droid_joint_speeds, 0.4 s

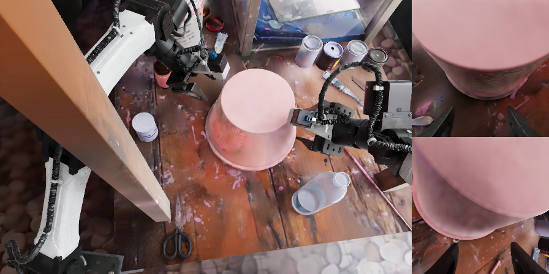R joints 9 88 56 -24 -28 -71, 359 -173 124, 42 54 -73, 90 -15 41, 60. L joints -18 138 131 -76 41 87, 436 58 123, -11 -65 -76, -96 27 -8, 61. Camera 51 18 718, 39 5 -92, 12 -99 0

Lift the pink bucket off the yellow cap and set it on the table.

[0.01, 0.04, 0.00, 0.12, 0.01, 0.00, 0.36, -0.03, -0.03, -0.07, 0.20, 0.02, -0.05, 0.36]
